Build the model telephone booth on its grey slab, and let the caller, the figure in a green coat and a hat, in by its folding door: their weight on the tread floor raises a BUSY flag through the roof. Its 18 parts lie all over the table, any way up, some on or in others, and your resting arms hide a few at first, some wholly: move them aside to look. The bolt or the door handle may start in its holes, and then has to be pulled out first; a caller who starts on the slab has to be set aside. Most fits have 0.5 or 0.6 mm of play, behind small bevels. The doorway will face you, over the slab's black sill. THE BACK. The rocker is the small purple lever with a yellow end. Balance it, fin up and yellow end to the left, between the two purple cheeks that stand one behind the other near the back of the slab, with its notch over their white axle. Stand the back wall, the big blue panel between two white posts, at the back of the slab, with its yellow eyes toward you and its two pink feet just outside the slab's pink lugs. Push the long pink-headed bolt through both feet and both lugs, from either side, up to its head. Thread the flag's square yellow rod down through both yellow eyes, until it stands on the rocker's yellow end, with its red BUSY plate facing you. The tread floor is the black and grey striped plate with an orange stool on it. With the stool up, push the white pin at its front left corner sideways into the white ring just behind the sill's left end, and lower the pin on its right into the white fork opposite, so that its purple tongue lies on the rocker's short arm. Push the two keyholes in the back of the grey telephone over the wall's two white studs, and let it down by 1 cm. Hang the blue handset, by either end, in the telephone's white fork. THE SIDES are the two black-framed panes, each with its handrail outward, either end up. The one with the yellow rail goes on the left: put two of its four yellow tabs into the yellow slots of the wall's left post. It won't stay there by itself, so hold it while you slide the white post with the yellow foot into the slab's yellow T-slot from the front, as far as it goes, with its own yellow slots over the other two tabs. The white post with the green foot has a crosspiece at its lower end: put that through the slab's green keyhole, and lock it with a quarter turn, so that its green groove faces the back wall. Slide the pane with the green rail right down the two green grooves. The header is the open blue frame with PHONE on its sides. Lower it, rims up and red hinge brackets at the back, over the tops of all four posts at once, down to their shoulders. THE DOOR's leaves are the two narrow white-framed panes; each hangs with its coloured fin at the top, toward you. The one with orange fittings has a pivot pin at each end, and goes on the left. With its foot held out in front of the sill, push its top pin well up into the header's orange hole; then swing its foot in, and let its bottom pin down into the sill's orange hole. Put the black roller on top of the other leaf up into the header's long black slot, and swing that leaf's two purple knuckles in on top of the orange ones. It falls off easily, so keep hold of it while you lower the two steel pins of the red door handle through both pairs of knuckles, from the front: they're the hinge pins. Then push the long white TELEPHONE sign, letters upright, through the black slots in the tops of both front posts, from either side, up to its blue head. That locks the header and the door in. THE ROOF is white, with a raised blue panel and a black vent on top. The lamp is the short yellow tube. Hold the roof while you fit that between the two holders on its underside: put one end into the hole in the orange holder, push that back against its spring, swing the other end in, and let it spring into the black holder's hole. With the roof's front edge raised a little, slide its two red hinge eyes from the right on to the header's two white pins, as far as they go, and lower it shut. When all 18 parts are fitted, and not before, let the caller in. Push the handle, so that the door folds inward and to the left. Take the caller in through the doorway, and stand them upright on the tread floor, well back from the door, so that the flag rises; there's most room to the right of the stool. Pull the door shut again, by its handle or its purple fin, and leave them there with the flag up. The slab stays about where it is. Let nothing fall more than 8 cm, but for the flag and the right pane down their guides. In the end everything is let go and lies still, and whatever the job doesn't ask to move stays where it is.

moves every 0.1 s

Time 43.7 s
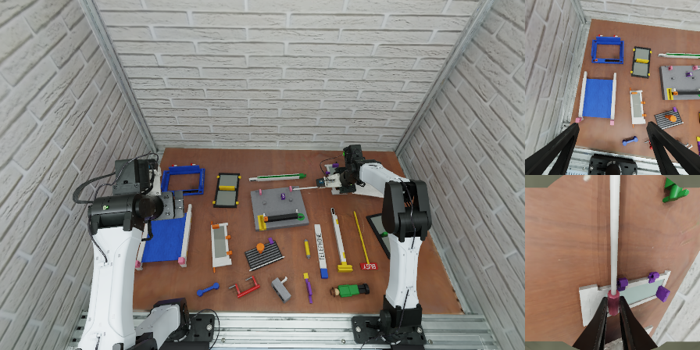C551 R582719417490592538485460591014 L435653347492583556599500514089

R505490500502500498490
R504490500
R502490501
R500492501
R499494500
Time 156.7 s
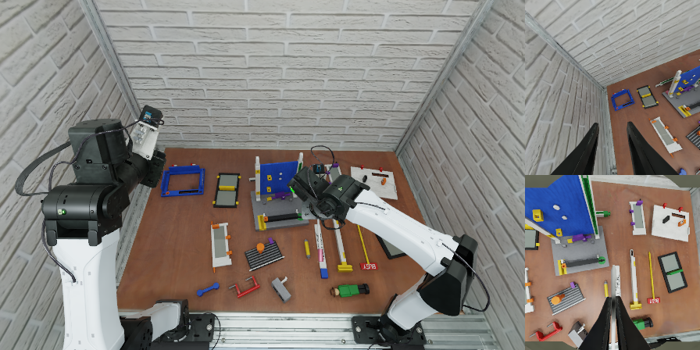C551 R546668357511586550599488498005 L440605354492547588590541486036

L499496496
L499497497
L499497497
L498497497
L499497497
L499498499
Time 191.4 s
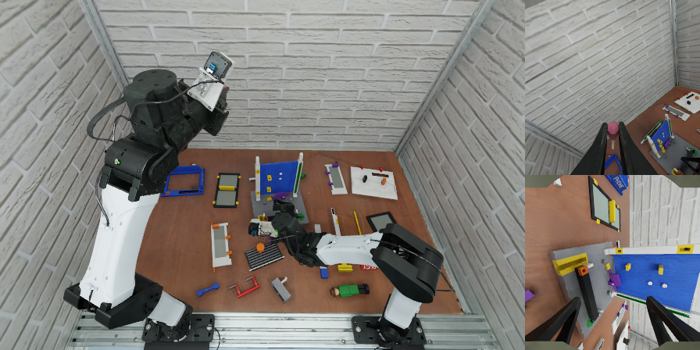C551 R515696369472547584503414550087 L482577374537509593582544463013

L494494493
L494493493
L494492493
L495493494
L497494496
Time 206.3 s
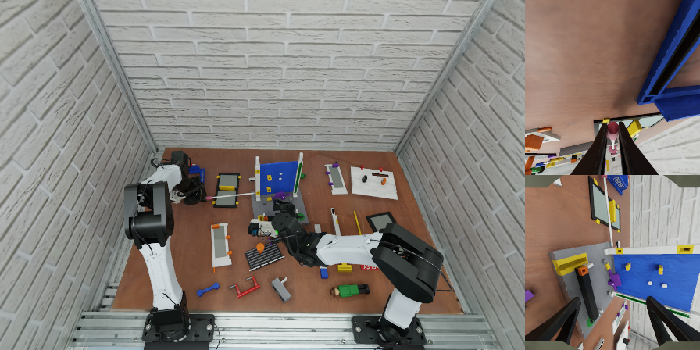C551 R515696369472547584503414550087 L447717395530593521485482597013

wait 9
L500500500
L501500500
hold
L502500501
hold
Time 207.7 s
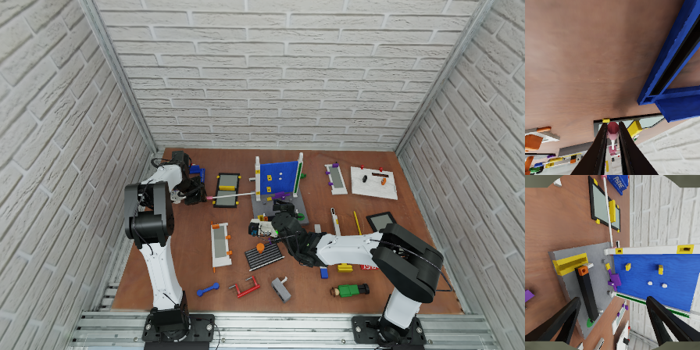C551 R515696369472547584503414550087 L447717395530593521485483597013

hold
hold
L501500500
hold
L502500500
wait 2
L502500500
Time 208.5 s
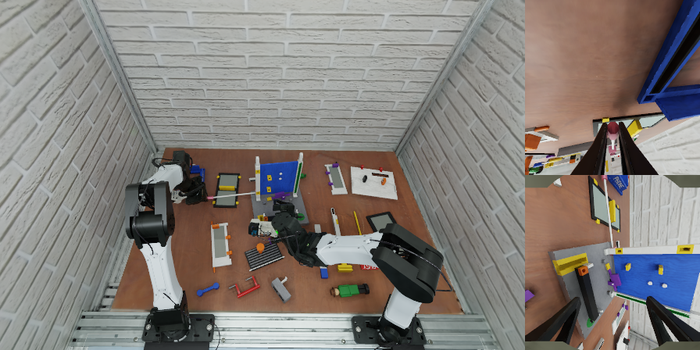C551 R515696369472547584503414550087 L448717396530593521485483597013

L502500500
L503500500
L503500500
L503500500
L503500500
L503500501
L504500501
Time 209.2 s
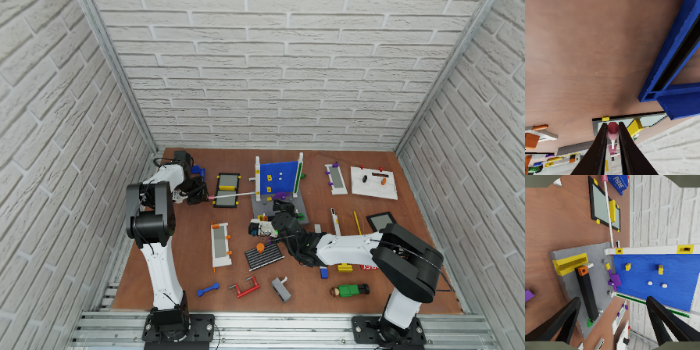C551 R515696369472547584503414550087 L449717396530593521485483597013

L503500501
L502500500
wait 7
L499500501
L499501502
L500501502
L500500503
L502500503
L503500504
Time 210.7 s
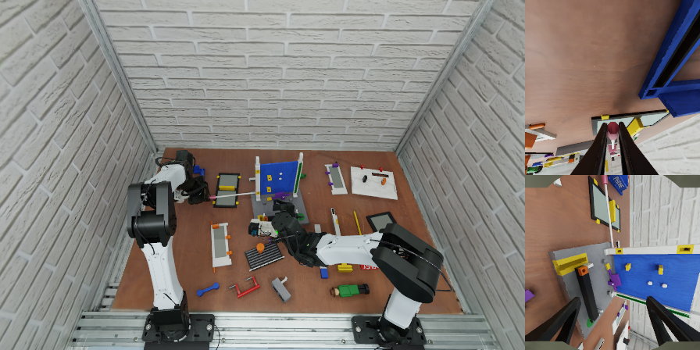C551 R515696369472547584503414550087 L450717396530593521485483597013

L505500504
L507501503
L508501503
L508500503
L509501503
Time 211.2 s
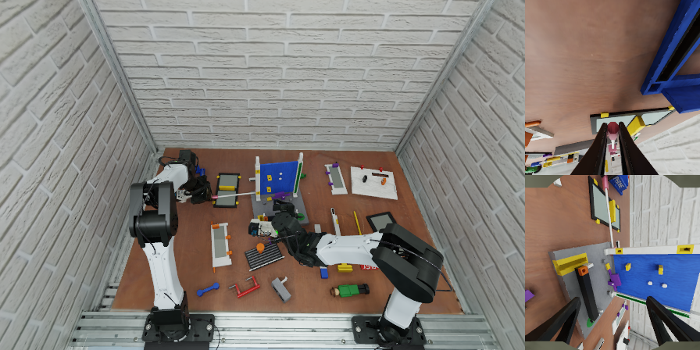C551 R515696369472547584503414550087 L453717396530593521485483597013

L509501503
L509501502
L509501502
L509501501
L509501501
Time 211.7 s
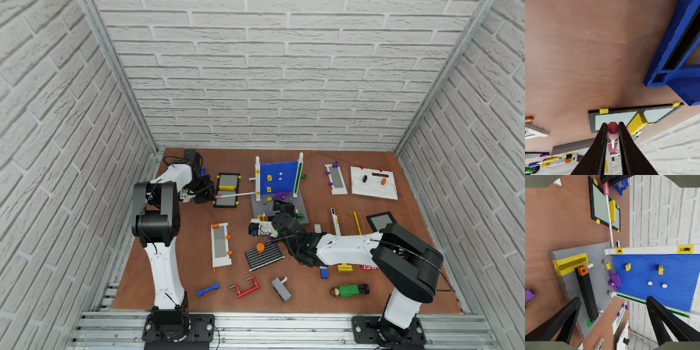C551 R515696369472547584503414550087 L456717397530593521485483597013

L510501501
L510501501
L510501501
L509501501
L509501501
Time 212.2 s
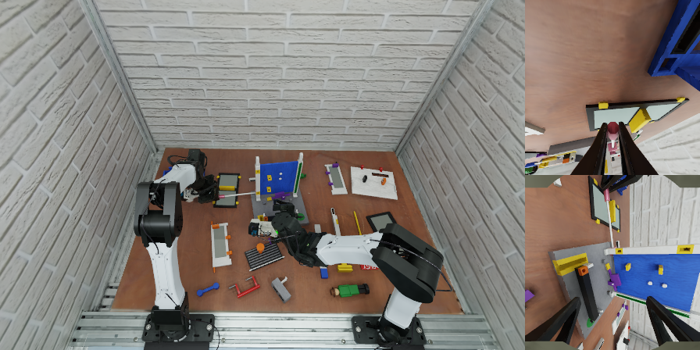C551 R515696369472547584503414550087 L459717397530593521485482597013

L510501501
L511501502
L511501502
L511501502
L510501502
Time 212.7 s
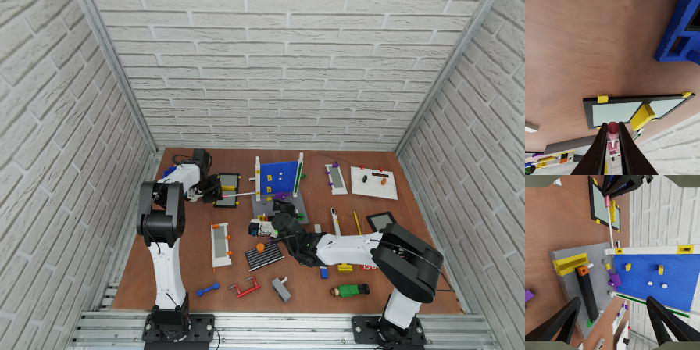C551 R515696369472547584503414550087 L462717398530593522485482597013

L511501502
L511501503
L511501502
L511501502
L510501502
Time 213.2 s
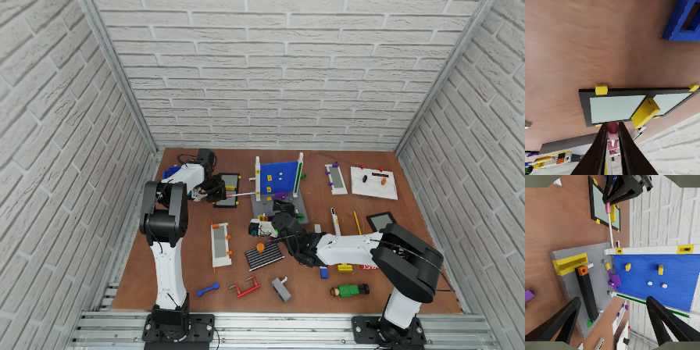C551 R515696369472547584503414550087 L466717398530593522484482597013

L510501502
L510501502
L511501502
L511501502
L511501502
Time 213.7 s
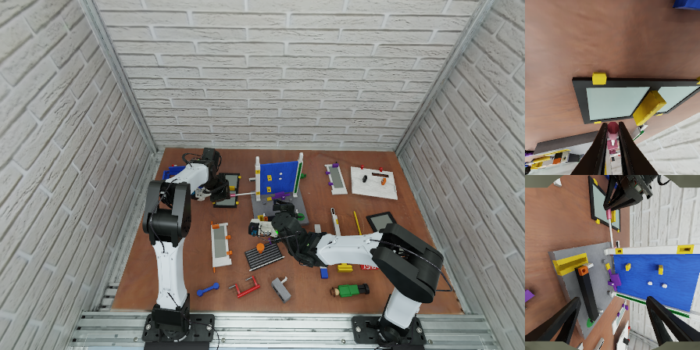C551 R515696369472547584503414550087 L470717399530593522485482597013

L510501502
L510501501
L511501501
L511501502
L511501502
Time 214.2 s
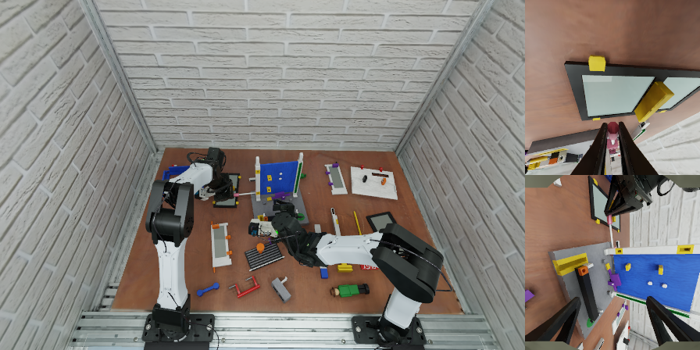C551 R515696369472547584503414550087 L474717399530593522485482597013

L511501502
L510501501
L510501501
L510501501
L510501501
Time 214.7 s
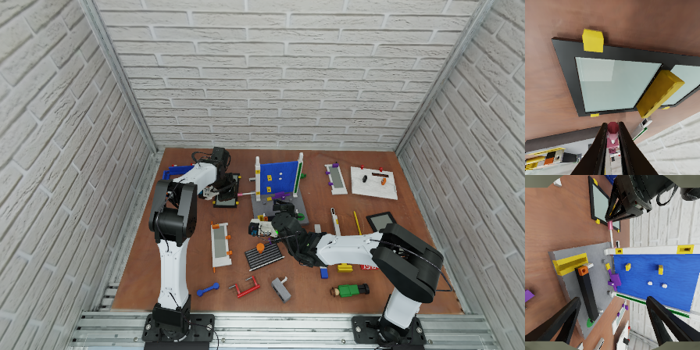C551 R515696369472547584503414550087 L477717400530593522485482597013

L508501501
L508501501
L509501501
L510501501
L511501502
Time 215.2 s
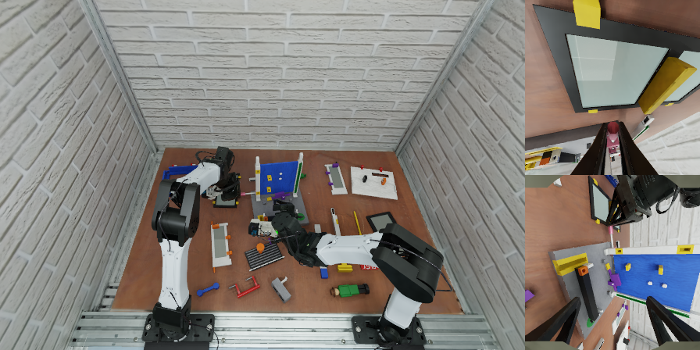C551 R515696369472547584503414550087 L480717401530593522485482597013

L511501501
L511500501
L507500501
L507500501
L508501501
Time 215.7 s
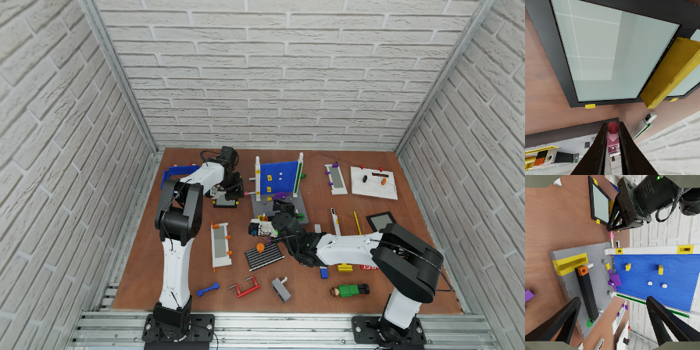C551 R515696369472547584503414550087 L483717401530593522485482597013

L508500501
L510500501
L510500502
L509500502
L509501501
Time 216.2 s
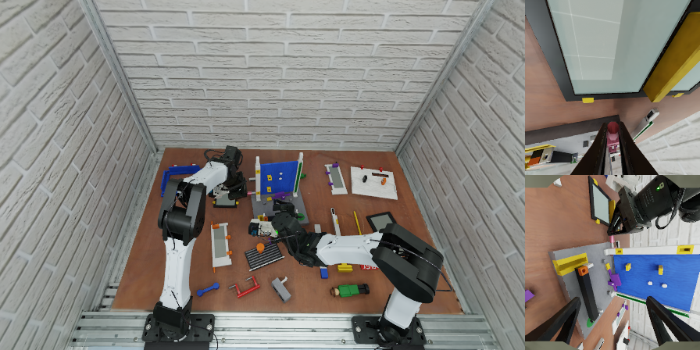C551 R515696369472547584503414550087 L486717402530593522485482597013

L510501501
L509501501
L510501501
L510501501
L509500501
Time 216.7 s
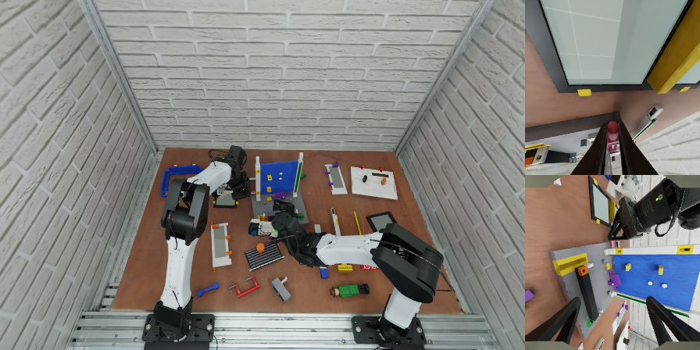C551 R515696369472547584503414550087 L490717402530593522485482597013

L506500501
L503501500
L504501500
L504501500
L504501500
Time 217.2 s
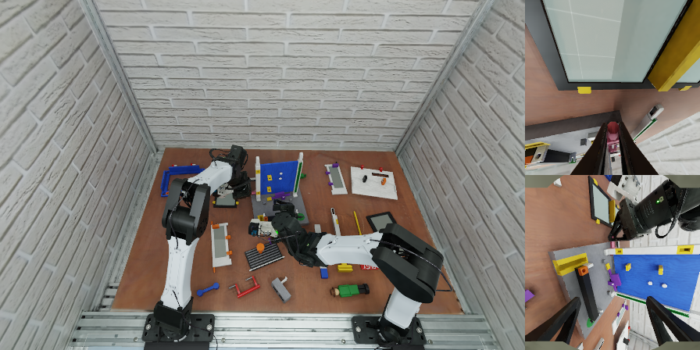C551 R515696369472547584503414550087 L490717402529593521485483597013

L503501500
L503501500
L503501500
L503501500
L503501500
L503501500
L501501500
L499500500
L499500500500500500528
L500500500500500500528
L499500500500500500521
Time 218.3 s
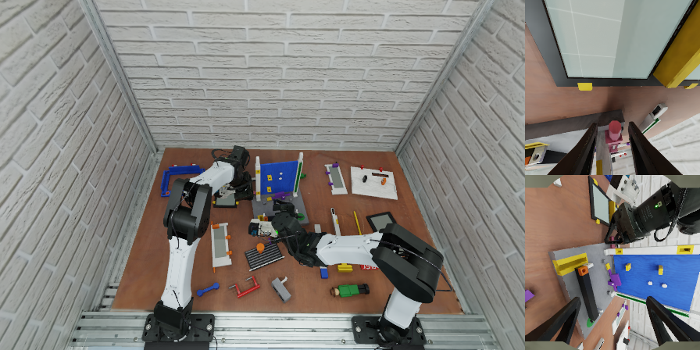C551 R515696369472547584503414550087 L492717402529593521485483597040

L494498500
L492499500
L492499500
L494499499
L495499499
L494495498
L494491496
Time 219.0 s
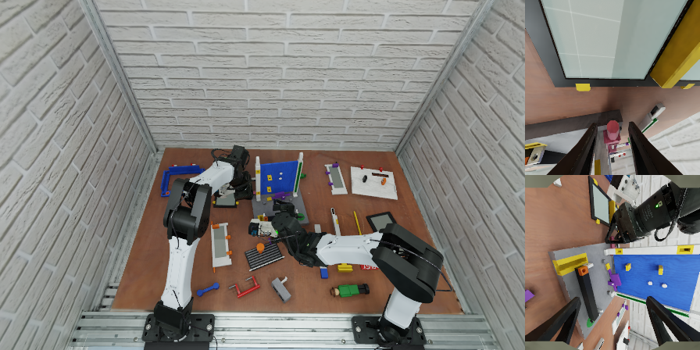C551 R515696369472547584503414550087 L491717402529593522484482597040

L494484495
L493477493
L493472494
L493466495
L496468497503501499500
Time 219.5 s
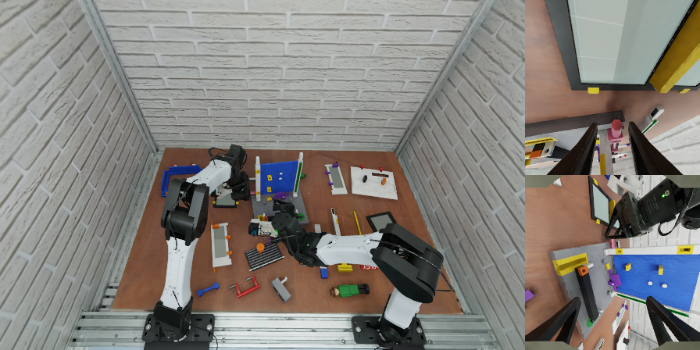C551 R515696369472547584503414550087 L488715400527594519484485598040

L499473499503501499500
L501478500503501499500
L501480501504501499500
L502480502504501499500
L502480502504501499500
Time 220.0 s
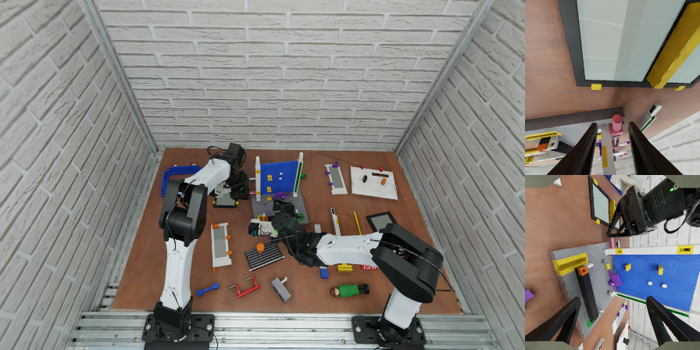C551 R515696369472547584503414550087 L488713400527594519485485598040

L502482502504501499500
L502486502503500499500
L501493501
hold
L501502499
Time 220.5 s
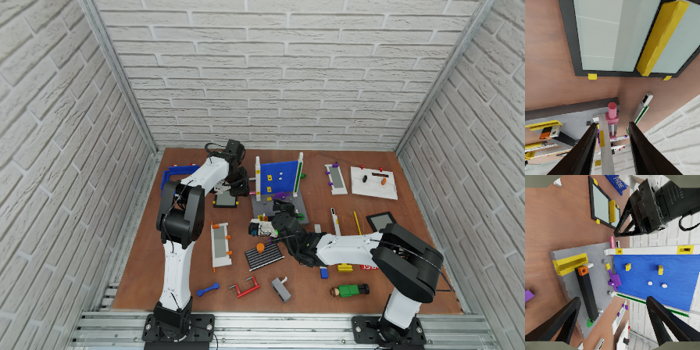C551 R515696369472547584503414550087 L488708400528593522485482597040

L501503499
L500503499
L500502500
L500502500
L500502499
L500502499
L500502500
L500502500
L500502500
L500502499
L500502499
L500502500
L500502500
L500502499
R512509495495500494460 L493494496502508503500
R524517490489500488460 L486487493505515506500
R523516490489500489475 L487487494505514506500
R532513487487500488495 L480477493508516507500
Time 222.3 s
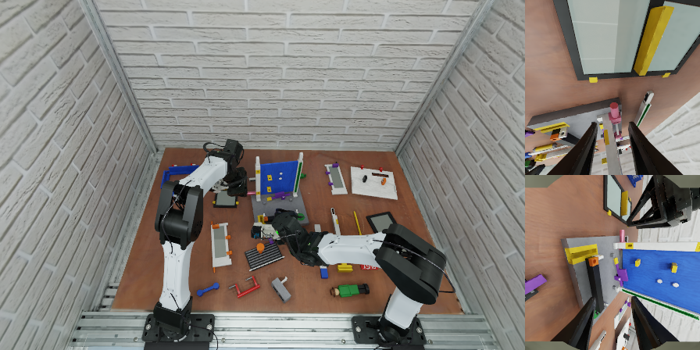C551 R519700367476555580496417556046 L486707399528594521495479598040

R539512485485501487500 L476470491509517508500
R539511485486501487500 L476472490509516508500
R542511482484502487500 L474470490509517509500
R545513479483502486500 L473472488509517510500
R547513477482502486500 L472474487509517511500
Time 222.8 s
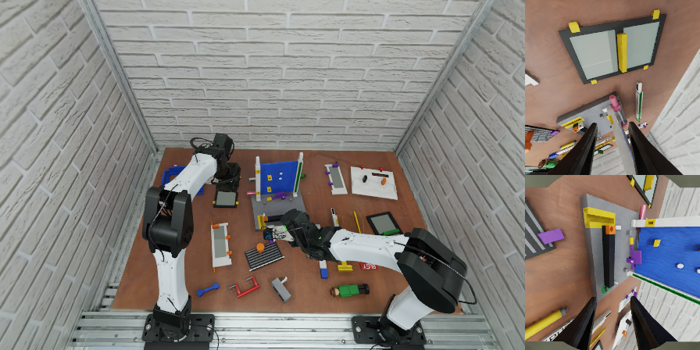C551 R532701364487569571487428568044 L479696396526593526514469594040

R550511475482503487500 L471473485509517511500
R551510473481502487500 L471472485509517512500
R552510471480502487500 L471472485510517512500
R553509470480502487500 L472474484509517513500
R552509468479502487500 L472476483509517513500
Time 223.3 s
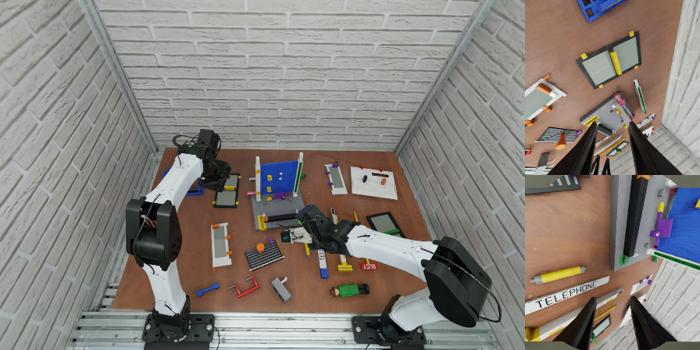C551 R548702358500581558484443580044 L470685391523592532534462586040

R552509466479501487500 L472477483508517513500
R539509471482500489500 L478484486506513511500
R539508470482500490500 L479485486506513511500
R541508469481500491500 L479485484506514512500
R547505467479501491500 L476482481507515513500
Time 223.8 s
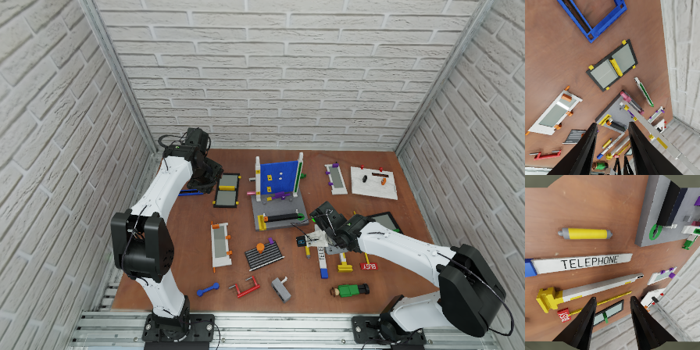C551 R563703351510590543483459590044 L463678386519591536551460576040

R536504471483500493500 L480484487506511511500
R535505467481500494500 L479483485507512511500
R537506465479500495500 L477484482506514513500
R538505466480501496500 L477485481506514513500
R539505463478502497500 L474480477507516515500
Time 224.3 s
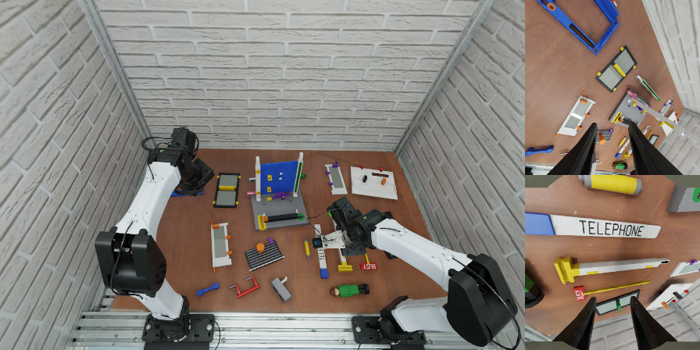C551 R576703346516595527486475596044 L456671379515590540565460564040

R538505459476502498500 L473479474508518517500
R528505464480501498500 L479486480505514514500
R523503467483501500500 L478486477505515516500
R520502470484501501500 L477486475505517517500
R522508475487503502500 L473485468506519520500
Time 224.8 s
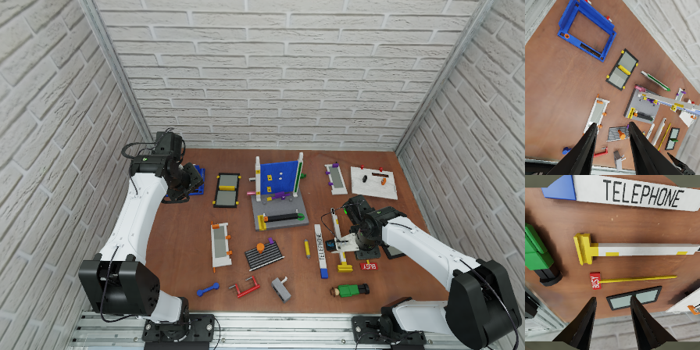C551 R586704340518598512493489599044 L449664370510589545581467548040

R521514480489503502500 L472481465507520521500
R514521479490501501500 L475483464506521522500
R509523480491500501500 L477486466505520522500
R504518483493499501500 L483494477502516517500
R502512487494499501500 L485496480502514516500
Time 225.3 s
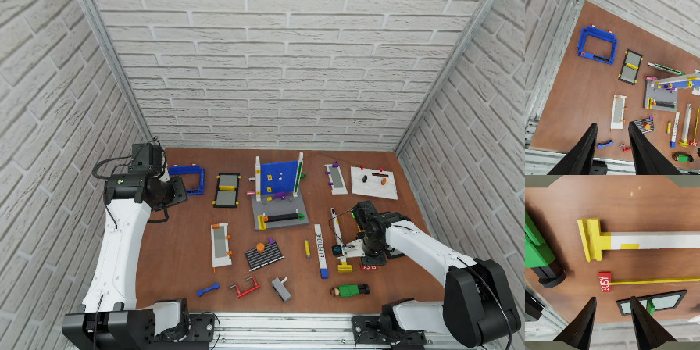C551 R591710336518598505497495600044 L442656357503586551594481527040

R501506490495499501500 L486498483501512515500
R501504490494499501500 L486498482502510514500
R501504488493499500500 L488496487502507511500
R501504487493499500500 L489496489502506509500
R501503487494499500500 L490498492502505509500
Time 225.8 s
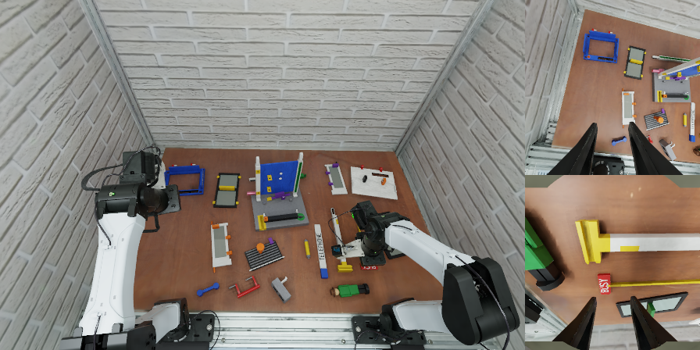C551 R591711336517598504497496600044 L439655351499585552598491518040

R502502489495499500500 L491499492502505508500
R502501491496500500500 L492498492502504508500
R501500495 L492498495502503507500
R500500498 L492498495502502506500
L492499495502500505500
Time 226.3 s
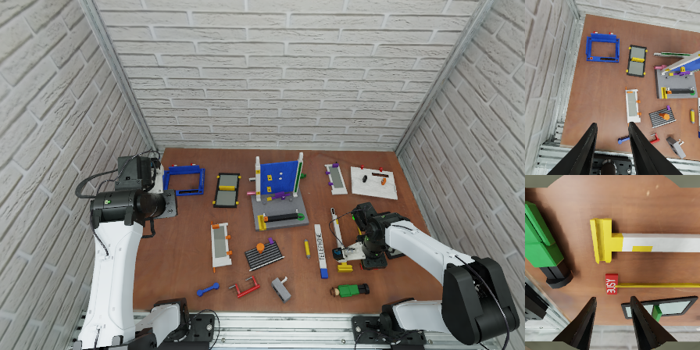C551 R591712333517599500496500600044 L437654348497584554599495514040

L492499494502499504500
L493499497502500504500
L493500499502500504500
L495501501501500503500
L495501502501500503500
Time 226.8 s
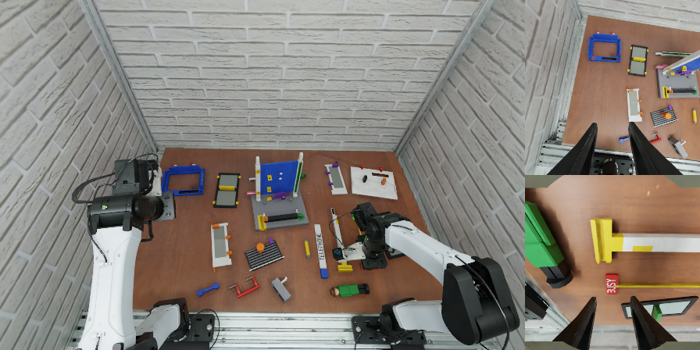C551 R591712333517599500496500600044 L437653346496584555599496514040

L495500502501500503500
L495500502501500503500
L496500502501500503500
L497499503
L498498503
